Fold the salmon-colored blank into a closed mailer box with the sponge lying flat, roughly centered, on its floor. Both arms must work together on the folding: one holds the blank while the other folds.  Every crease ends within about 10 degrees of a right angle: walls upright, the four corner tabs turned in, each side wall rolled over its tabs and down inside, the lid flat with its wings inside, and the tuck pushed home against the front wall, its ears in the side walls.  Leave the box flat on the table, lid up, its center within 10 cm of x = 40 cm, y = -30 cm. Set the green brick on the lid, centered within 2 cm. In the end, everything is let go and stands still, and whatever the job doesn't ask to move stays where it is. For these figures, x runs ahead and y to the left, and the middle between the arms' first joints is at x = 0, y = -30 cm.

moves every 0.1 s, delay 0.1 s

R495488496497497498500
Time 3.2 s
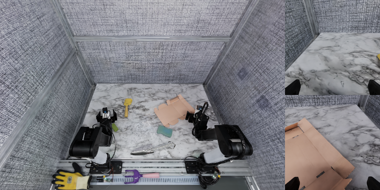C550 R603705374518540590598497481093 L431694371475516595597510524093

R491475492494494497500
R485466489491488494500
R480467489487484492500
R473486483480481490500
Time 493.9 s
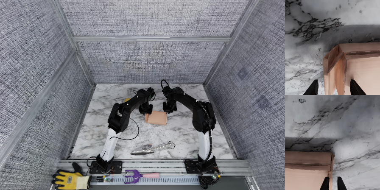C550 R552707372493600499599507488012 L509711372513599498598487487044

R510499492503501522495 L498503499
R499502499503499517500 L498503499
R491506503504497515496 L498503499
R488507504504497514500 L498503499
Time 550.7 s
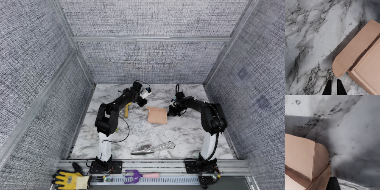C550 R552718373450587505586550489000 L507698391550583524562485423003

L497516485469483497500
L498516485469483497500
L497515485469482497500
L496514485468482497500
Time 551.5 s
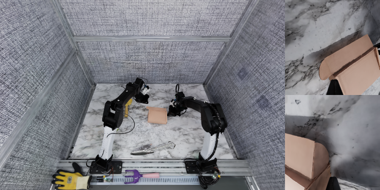C550 R552718373450587505586550489000 L511699391554584505579452461000

L494513485467482497500
L494512485474487498500
L493511485480491500500
L492511483485495501500
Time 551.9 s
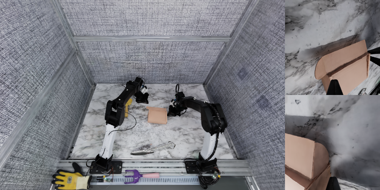C550 R552718373450587505586550489000 L511699391556583497581444482000

L492510486488498501500
L493510488490499501500
L493510488491500501500
L493509491492499501500
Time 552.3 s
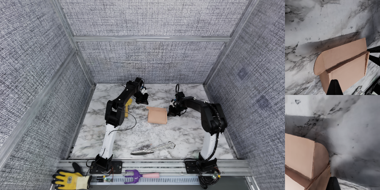C550 R552718373450587505586550489000 L511700389556582494581443486000

L494508494495500501500
L497505496497500500500
L499502498
L500502498
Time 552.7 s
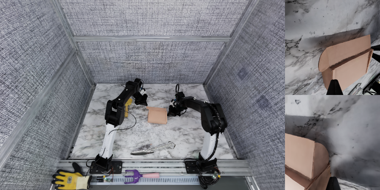C550 R552718373450587505586550489000 L509701387556582491582443490000

L500502499
L500502499
hold
hold
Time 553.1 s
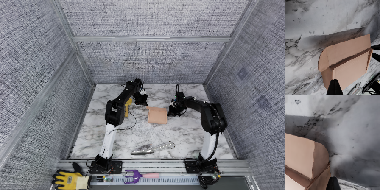C550 R552718373450587505586550489000 L509702387556582490582443490000

hold
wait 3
L503506504
L506513507501499500500
L508520510
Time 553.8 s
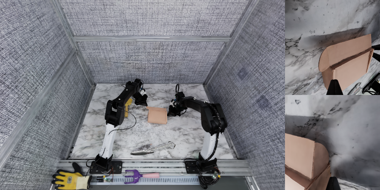C550 R552718373450587505586550489000 L509702388556582490581443490000

L509525511
L507522508
L504513506
L502505505
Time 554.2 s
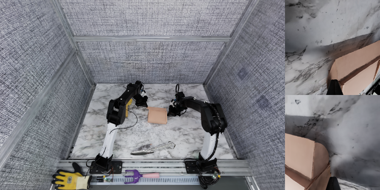C550 R552718373450587505586550489000 L510710390556582489582443491000

L501505503
L500507500
L500507499
L501506499
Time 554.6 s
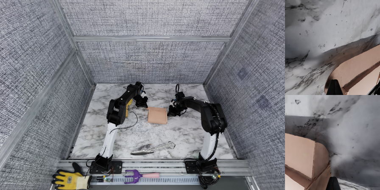C550 R552718373450587505586550489000 L510714389556582489582443491000

L502504500
L504501501
L505500501503499500500
L506497501503499500500
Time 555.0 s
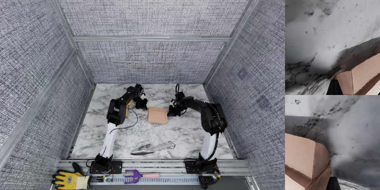C550 R552718373450587505586550489000 L509718388556582488582443492000

L507496501503499500500
L508495502503498500500
L510494501503499500500
L509494500
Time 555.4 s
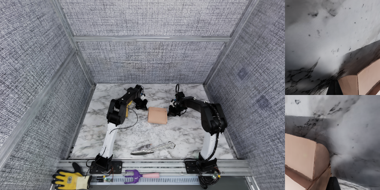C550 R552718373450587505586550489000 L510719388557582489582443492000

L508494499
L506494499
L505494499
L504494499
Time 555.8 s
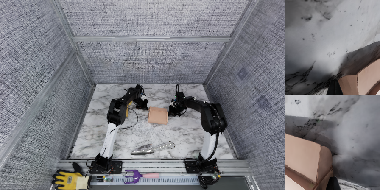C550 R552718373450587505586550489000 L511719388557581490581442492000

L504494499
L502494499
L500494501
L498494502
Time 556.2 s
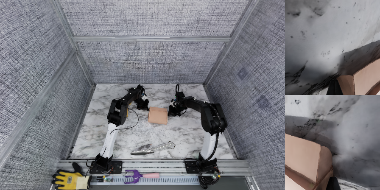C550 R552718373450587505586550489000 L512719387555583490582444491000

L498494503
L498495503
L499495502
L499497502
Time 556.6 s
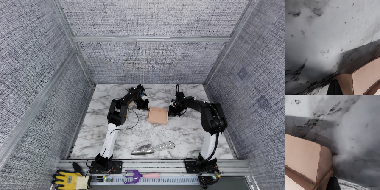C550 R552718373450587505586550489000 L512718388555583491582444491000

L500498501
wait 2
L502499500
L504499500
L506499500
L506499500
L505499501
L505499501
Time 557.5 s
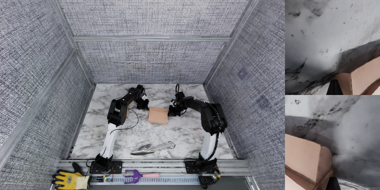C550 R552718373450587505586550489000 L512718388555583491583444492000

L505499501
L505500501
L504500501
L504500501
L502501501
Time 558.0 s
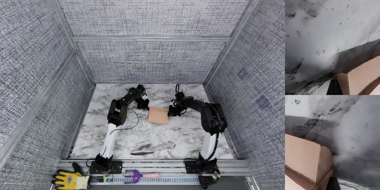C550 R552718373450587505586550489000 L513717388555583491582444491000

L501502500
L501503500
L500503500
L500503500
L500504499
L500504499
L500504499
L500504499
L501503499
L501504499
L501503499
L501503499
L501503499
L500503499
L500503499
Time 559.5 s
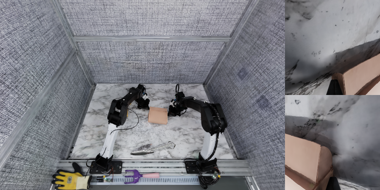C550 R552718373450587505586550489000 L514717388556583492582444491000

L500503499
L500503499
L500503499
L500503499
L499502499
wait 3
R506495501 L493496500
R513490503500499501500 L487492500
R513484507500494505500 L486482496
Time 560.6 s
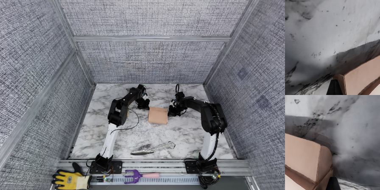C550 R552717373451587504586549489000 L514718388556583491582444491000

R513479510500488510500 L486471491
R505479512499483514500 L488462487503500505500
R498483508497480516500 L490451485508500510500
R489488505496478517500 L498451481512500516500
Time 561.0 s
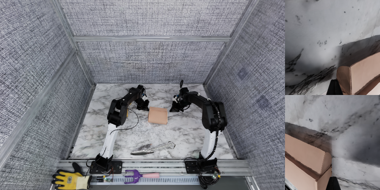C550 R557711382444583502583556498000 L511715385552585489584447492000

R483490504495477518500 L504458476513499519500
R480492503495478518500 L511472468512499523500
R480493502495479518500 L510483466512497526500
R479497495494484516500 L507486470513496527514
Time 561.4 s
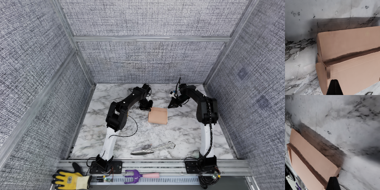C550 R553710389434574489573567514000 L518707374536593497592464483000

R477500492494487513500 L504484474514494526510
R482500487494492510500 L501481478515494524526
R487498489495495507500 L499479480515493523517
R491496489496497506500 L500477483513494518529
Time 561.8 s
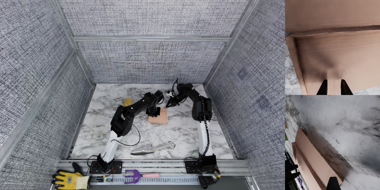C550 R550711390430569482567572519000 L524709363513599505597488480028

R493496492497498505500 L503475485511494513520
R493497493497498505500 L507479487509494508530
R494497493497498504500 L508485487507495505520
R494498494498499504500 L510490487506495504521
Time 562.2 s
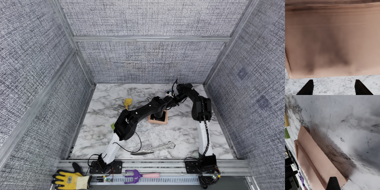C550 R549710389429567480565574518000 L530706355505599511598498481067

R496499496 L510493489505496503512
R498501497 L505493496504496503506
R499502497 L501500501504497503500
R500502498 L498506504504497503500
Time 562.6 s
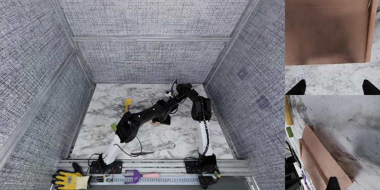C550 R548710388427565479562576518000 L534706351505599512598498482078

L496507505504497504500
L495509505504498504500
L495509506503498503500
L495510506503498503500
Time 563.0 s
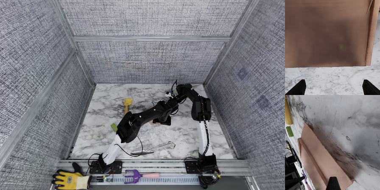C550 R548710387427565478562576518000 L535708351504599513599498483078

L495509506503498503500
L494510507503499503500
L494510506503499503500
L494507506504499503500
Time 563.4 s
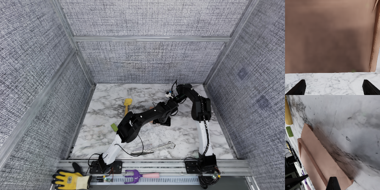C550 R548710388427565479562576518000 L535711351504599513599498483078

L494503507504499503500
L494501507504499503500
L494499507504499503500
L494499506503499503500
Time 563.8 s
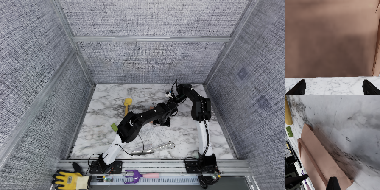C550 R548710388427565479562576518000 L535712351504599513599498483078

L493499506503499504500
L494499505503499503500
L495500504502499502500
L496499502
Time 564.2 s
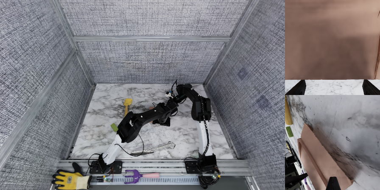C550 R548710388427565479562576518000 L534712352502599516599500484078

L497499500
L498500499
L499500498
hold
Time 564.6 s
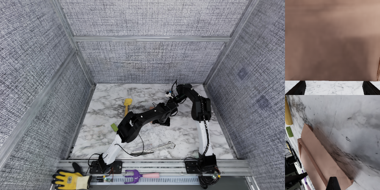C550 R548710388427565479563576518000 L533713352501599516599501484078

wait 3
L500498500
L500498500
L500498499
L501486498
L500474498
L500469501
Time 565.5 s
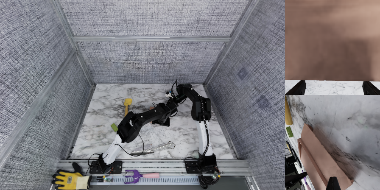C550 R548710388427565479563576518000 L532712351500599515599503484078

L499467505
R503493500500502495500 L494475509500500497485
R505486500501504490500 L490481512499501495485
R506483498502506484500 L486483518497501490472
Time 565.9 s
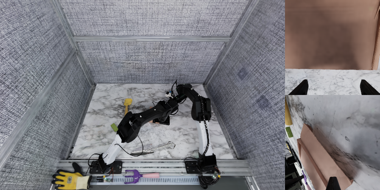C550 R548710387429567479565574515000 L532708352500599514599503485064

R506479498503508480500 L484484521495502485480
R506483497504510477500 L486485522495503481470
R507490496504512475500 L492486522495505479480
R508498494503513474500 L497487521495506478473
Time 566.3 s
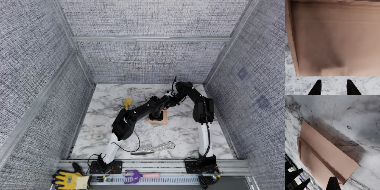C550 R548704384442580484579560512000 L523707359509599506599492488025

R509501495504513474500 L499488521495507477483
R510502497505514474514 L500492524494507475485
R511501497505514474509 L500494528494507472495
R511499499506513475516 L505497530495506473500
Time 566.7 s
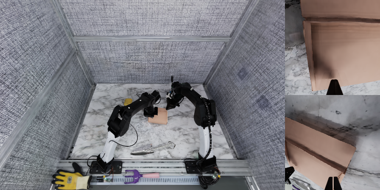C550 R549704379462592489592538504011 L519707366527596498596473490000

R510499500506512478508 L509504527495507476500
R510499501506511481506 L514510521496507481500
R510498503505509486500 L517508515497507485500
R509499502505509484510 L515500511500506488500
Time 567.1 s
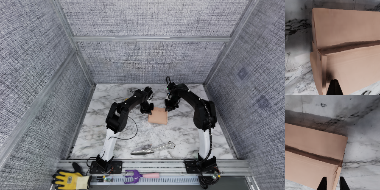C550 R549705376479598493598521497018 L518710372541590491590458491000

R508500500505510482510 L512496509502505491500
R507499499505508484506 L509496508502504493500
R506500498504507488509 L508496508502503494500
R508501500504506491509 L508496509502502494500
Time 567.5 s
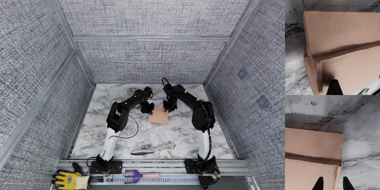C550 R549706374492600495599508493031 L519710372544589490589455489000

R508502501504505493505 L507497508502502494500
R505502501504504494500 L506498507502502495500
R502502502505503495500 L504499505502501497500
R501500504505503496500 L503499503
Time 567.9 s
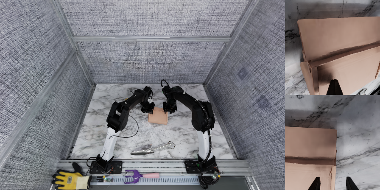C550 R550708372497600495599503489036 L520710374547588490587452488000

R502497506505502497500 L502499501
R503495508505502498500
R503495508505502498500
R503495507504501498500
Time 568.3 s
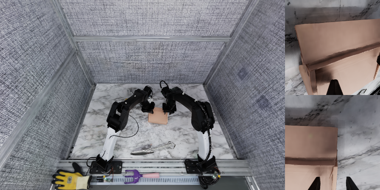C550 R550709372498600495599502488036 L521709374548587491586451487000

R503495507504501498500
R503495506504501498500
R502496505503501499500
R500497504
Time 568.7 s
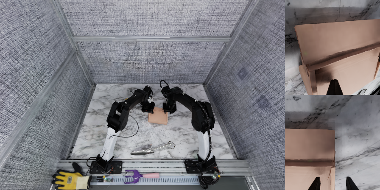C550 R550708373500600498599500487036 L521709374548587491586451487000

R500499502
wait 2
L500502499
L499504500
R500501500 L499506500
R500503499 L499507499
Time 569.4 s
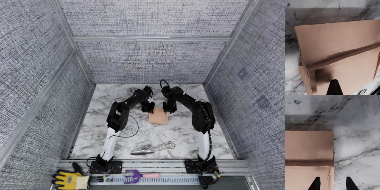C550 R551708373500600499599500487036 L521709374548587491586451487000

R500504498 L499508498
R501505496 L499507498
R502507494 L499506498
R503507492 L498505498
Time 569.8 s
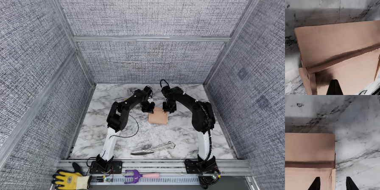C550 R550708374500600500599500487036 L521710375549587491586451486000

R502505493 L498505498
R502503495 L498505498
R501502496 L499504498
R502502495 L499504499
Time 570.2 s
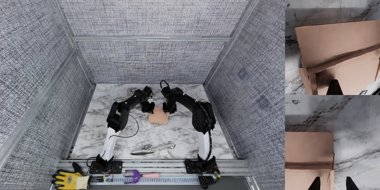C550 R551709373500600500599500487036 L521710374548587491586451487000

R502502495 L499503499
R502503495 L499503500
R501502496 L499503499
R501502497 L499503499
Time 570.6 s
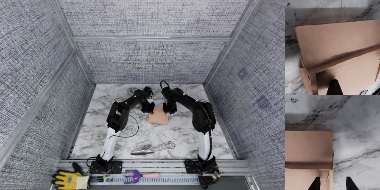C550 R551710372500600499599500487036 L521711374548587491586451487000

L499503499
L499502500
L499502500
L499502499
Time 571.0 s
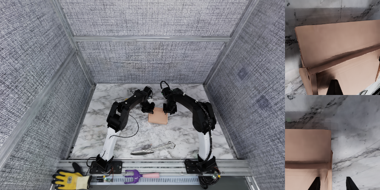C550 R551710372500600499599500487036 L521711374549587491586451487000

L499502499
L499502500
L499502500
R501500500 L499502500
R502501500 L499502500
R503501500 L499502499
R504501500 L499502499
R503501501 L499502499
R502501501 L499502500
